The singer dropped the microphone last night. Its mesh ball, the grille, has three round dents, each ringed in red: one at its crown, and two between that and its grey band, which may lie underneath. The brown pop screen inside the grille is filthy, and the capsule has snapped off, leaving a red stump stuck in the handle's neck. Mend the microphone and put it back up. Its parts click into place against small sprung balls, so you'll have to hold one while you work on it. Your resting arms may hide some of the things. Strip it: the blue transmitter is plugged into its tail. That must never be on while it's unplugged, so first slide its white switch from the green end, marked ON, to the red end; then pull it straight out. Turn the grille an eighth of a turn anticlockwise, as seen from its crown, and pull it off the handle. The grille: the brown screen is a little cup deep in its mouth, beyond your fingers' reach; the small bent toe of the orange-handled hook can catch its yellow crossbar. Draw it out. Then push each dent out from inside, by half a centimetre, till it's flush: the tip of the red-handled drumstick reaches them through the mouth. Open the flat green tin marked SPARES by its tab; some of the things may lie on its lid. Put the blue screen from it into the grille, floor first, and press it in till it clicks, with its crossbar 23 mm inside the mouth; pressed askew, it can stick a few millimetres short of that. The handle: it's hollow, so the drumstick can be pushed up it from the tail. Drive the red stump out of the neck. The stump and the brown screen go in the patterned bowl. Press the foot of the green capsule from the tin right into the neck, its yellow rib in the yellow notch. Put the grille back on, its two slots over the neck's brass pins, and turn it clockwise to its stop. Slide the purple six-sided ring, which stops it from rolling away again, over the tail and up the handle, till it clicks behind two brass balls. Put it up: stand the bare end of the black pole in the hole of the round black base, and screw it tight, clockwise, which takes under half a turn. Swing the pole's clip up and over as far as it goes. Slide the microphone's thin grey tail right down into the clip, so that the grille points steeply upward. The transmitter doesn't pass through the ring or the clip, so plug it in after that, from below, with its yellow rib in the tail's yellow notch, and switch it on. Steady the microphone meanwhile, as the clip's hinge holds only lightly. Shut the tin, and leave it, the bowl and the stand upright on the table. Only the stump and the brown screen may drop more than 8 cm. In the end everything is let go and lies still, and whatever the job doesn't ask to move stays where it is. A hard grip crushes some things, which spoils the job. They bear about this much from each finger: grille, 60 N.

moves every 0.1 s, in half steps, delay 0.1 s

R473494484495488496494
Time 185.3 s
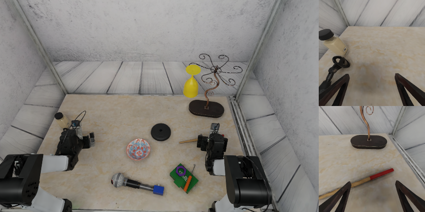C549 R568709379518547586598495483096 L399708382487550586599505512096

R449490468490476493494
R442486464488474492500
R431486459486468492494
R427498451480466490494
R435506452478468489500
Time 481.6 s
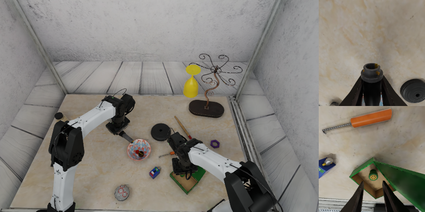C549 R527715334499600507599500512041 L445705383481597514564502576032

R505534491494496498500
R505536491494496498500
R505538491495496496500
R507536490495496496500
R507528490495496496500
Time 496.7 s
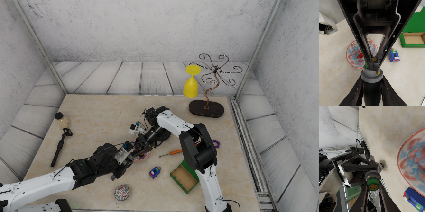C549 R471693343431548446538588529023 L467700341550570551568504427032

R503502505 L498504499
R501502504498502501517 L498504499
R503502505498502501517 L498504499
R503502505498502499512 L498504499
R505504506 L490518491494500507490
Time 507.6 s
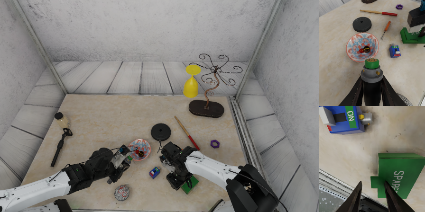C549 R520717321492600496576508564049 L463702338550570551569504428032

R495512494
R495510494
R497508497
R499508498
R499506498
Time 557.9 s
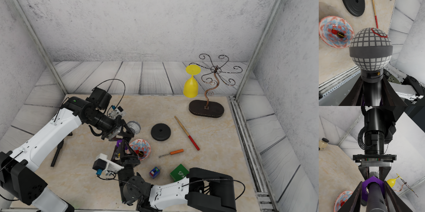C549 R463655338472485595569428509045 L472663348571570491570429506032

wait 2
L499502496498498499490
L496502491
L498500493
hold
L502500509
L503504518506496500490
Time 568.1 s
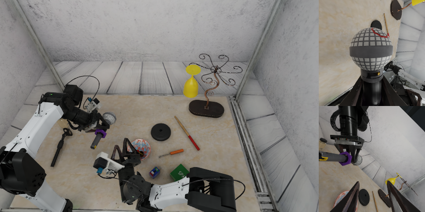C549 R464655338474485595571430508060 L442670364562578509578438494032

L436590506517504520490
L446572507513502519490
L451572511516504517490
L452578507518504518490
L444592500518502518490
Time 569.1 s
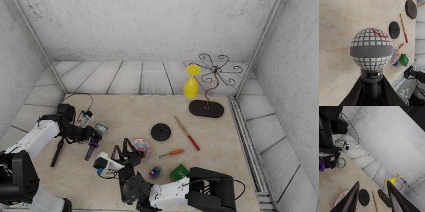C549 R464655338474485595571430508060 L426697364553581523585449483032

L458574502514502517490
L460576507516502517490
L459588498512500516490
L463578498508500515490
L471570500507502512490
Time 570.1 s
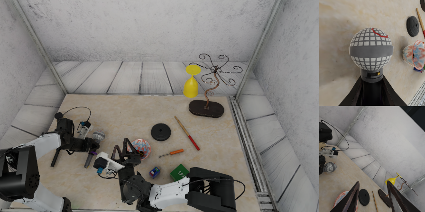C549 R464655338474485595571430508060 L419714366548581533587457477032

L487550486494500507490
L488550484492500506490
L489554482490500505490
L489554480490500505490
L490548478490498505490
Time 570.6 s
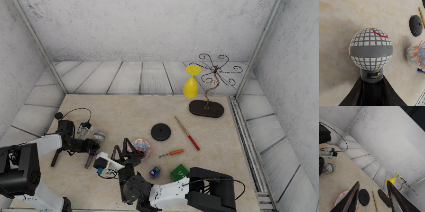C549 R464655338474485595571430508060 L418717367548581534587458476032

L492542479490498505490
L491536481490498505490
L491536481490498505490
L492536479490498505519
L490536478490498505519
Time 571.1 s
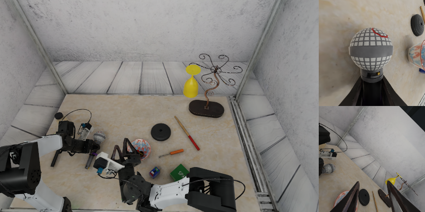C549 R464655338474485595571430508060 L418719367548581534588458476033

L492532479490498505514
L492526483490500505500
L493516488493500504500
L496508493
L498504493
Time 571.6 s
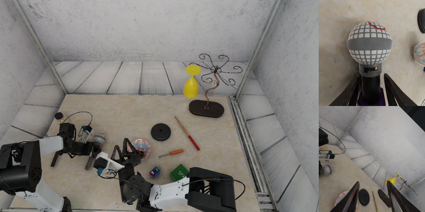C549 R464655338474485595571430508060 L417722365546583532588459478049

L498504493
L498504493
L498504493
L498504493
L497504495
L497504495
L499504498
L499504498
L499504498
L499502498
L499502496
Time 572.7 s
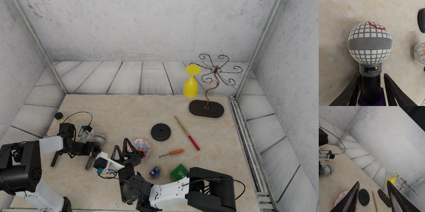C549 R464655338474485595571430508060 L417722365547583531588459477049

hold
L499480496
L497456495
L497430495
L498406501506502500500
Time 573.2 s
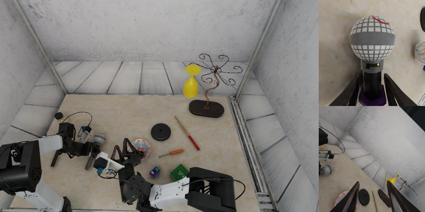C549 R464655338474485595571430508060 L416722363545585527589459481049

L481390513512502503500
L465390519512502510500
L443416517506502516500
L430440511500502523500
L424456509497502526500
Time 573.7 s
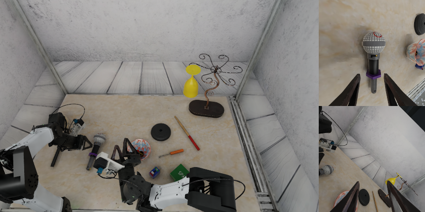C549 R464655338474485595571430508060 L408707364539588527592464484049

L419470512496502528500
L417476513496504528500
L416478515496504528500
L415478521497504530500
L414480523497504530500
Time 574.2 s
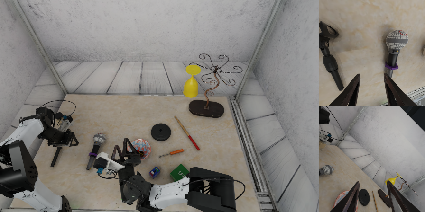C549 R464655338474485595571430508060 L390704365523595519597479488049

L418484524500504529500
L440484520501504523500
L450486521503504520500
L458484523505504518500
L459484527508502517500
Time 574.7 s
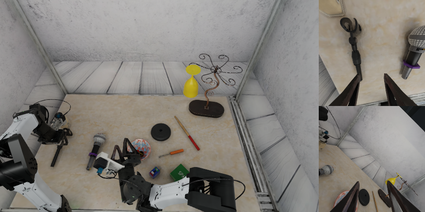C549 R464655338474485595571430508060 L377705366508599512599493489049

L461486526508502515500
L469484528509502513500
L473484529509502511500
L477482529510502509500
L478482527510502507500
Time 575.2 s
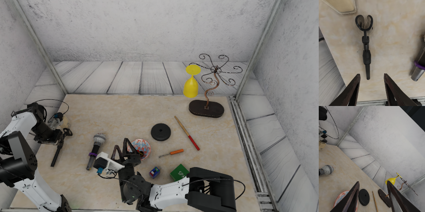C549 R464655338474485595571430508060 L371706366501600509599500489049

L479482527510502507500
L479482527510502507500
L488482528511502505500
L492480527513502504500
L497480526513502504500
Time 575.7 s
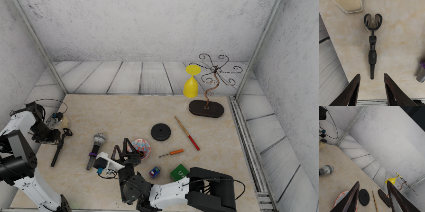C549 R464655338474485595571430508060 L367706366497600507599503490049

L497480526513502504500
L498480527514502502500
L498480527514502502500
L498480527514502502500
L500482523512502501500
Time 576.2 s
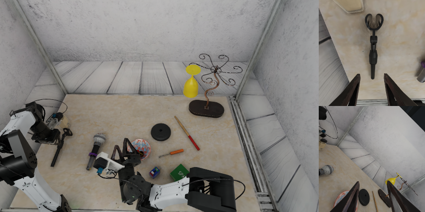C549 R464655338474485595571430508060 L367706367497600508599504490049

L503484518510502501500
L504488509506502500500
L503490505
L501490502
L502492501
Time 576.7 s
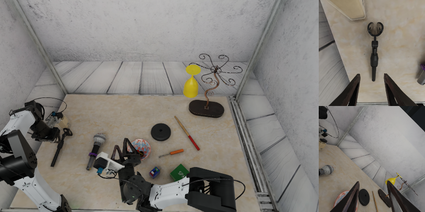C549 R464655338474485595571430508060 L366705369496599511599505489049

L502494501
hold
hold
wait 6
L504530501499500498500
L507554504
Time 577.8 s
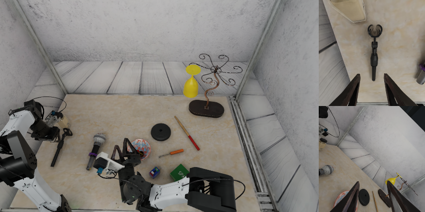C549 R464655338474485595571430508060 L367704370496599513599505489049

L508558502499502496500
L508568500497502495500
L505568504497500495500
L504570501495500494500
L504564499495500494500
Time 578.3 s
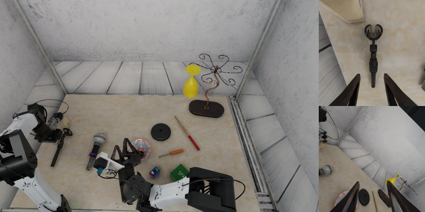C549 R464655338474485595571430508060 L367710371497599515599505488049

L504556499495500494500
L505550497
L506548495495500496500
L504550493495500496500
L505550491493500496500
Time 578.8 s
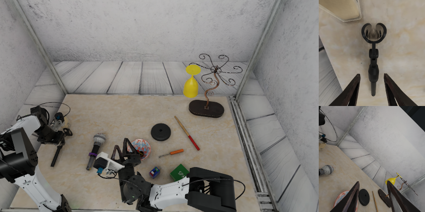C549 R464655338474485595571430508060 L367716372497599515599505488049

L505550491493500496500
L507546492493500496500
L505540489493500496500
L507534490493500496500
L508532488493500496500
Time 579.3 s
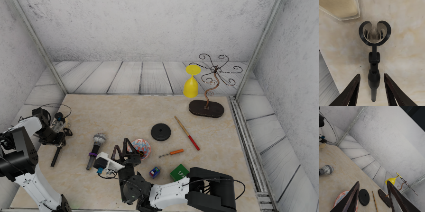C549 R464655338474485595571430508060 L367719372497599516599505488049

L508532488493500496500
L506532485493500496500
L506528487493500496500
L504516493
L501504498
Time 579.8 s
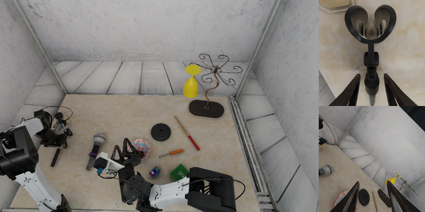C549 R464655338474485595571430508060 L368722371499599513599503488049

hold
hold
L500498500500500500461
L500498500500500500461
L500498500500500500480
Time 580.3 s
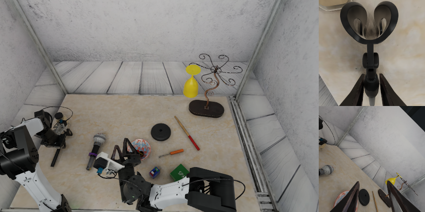C549 R464655338474485595571430508060 L368723371499599513599503488027

L498498499500500500487
L500498500500500500487
L500498500500500500487
R517512520489496503493 L502472501
R536524542477492508493 L502444501
R542526548472492509500 L501430502
R546532555467492513492 L517414511508502509490
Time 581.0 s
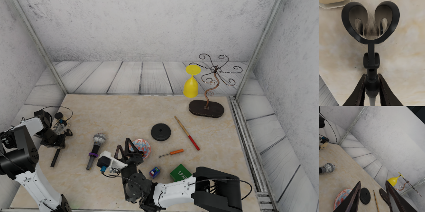C549 R468656341473489596571431513054 L368721370500599511599501488024

R537548552461486512492 L537404517514504517490
R529558544462484508500 L541410516516504517490
R528558539462486508492 L547418518519502522490
R523556534464486508492 L548432514518500524490
R525556535464486508500 L553438511517498526490
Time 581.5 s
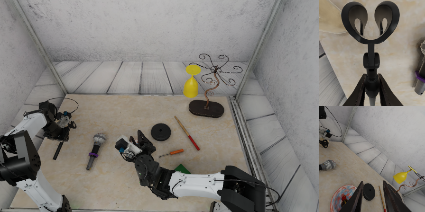C549 R477661352467506594576442530039 L379707374493598518598510481024

R523544528471490508500 L540446514519498522490
R524540526470488510492 L537442521524496524490
R524538526470488510492 L539440524528494525490
R528540531467488511500 L548436527532494526490
R524534526472490509500 L538440528529494521490
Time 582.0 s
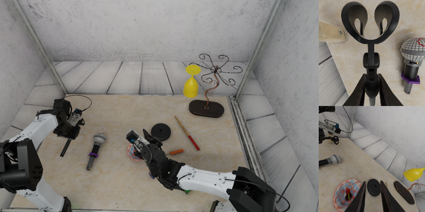C549 R482667358462519590576451542032 L391702375485595526595521477024

R521534521472490511492 L535440529532492520490
R519534522469488512492 L537440530536490519490
R525534528467488513500 L549434531540492520490
R520524523474490511500 L542438529537492517490
R515520521475490514493 L538436534540490514490
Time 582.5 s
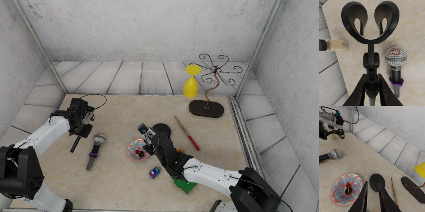C549 R489675365458534584577464553024 L405696378478590538591533475024

R512516522473488515492 L540436535542488512490
R516520530470488516500 L552432536546490514490
R515512527477492514500 L543436531541492510490
R507520525475490514493 L542436533544490507490
R507528525471488512493 L544434534546488505490
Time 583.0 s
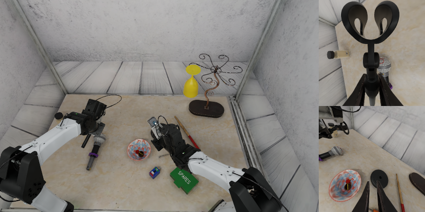C549 R494680369452543576576478561015 L418691382474582552588542477024

R511530533467486513500 L558430536551488505490
R512522529474490511500 L547436532545490503490
R508522523474488511500 L544440534546488499490
R508526521471488512500 L546444536549486498490
R512532529469486514500 L562446537551488498490
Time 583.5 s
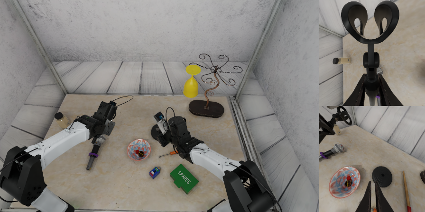C549 R498685374445551566574493567010 L431685385473570566587548484024

R512524524476492512500 L549454533542488498490
R508526521474490511500 L550458536542488493490
R508526521471488512500 L552456536545486490490
R514530529468486516500 L568452539550488487490
R517526522474492511500 L553454532543490490490
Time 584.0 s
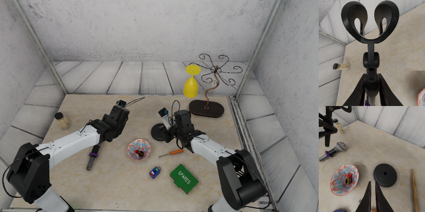C549 R501691380438557554570510570010 L444683388475558577587549491024

R512530516474488511500 L553452532544488486490
R510530515472486511500 L557450533545488482490
R513534527469486514500 L571452535550488479490
R515528519474490509500 L556454529541490481490
R513532512472488509500 L560450530542488477490
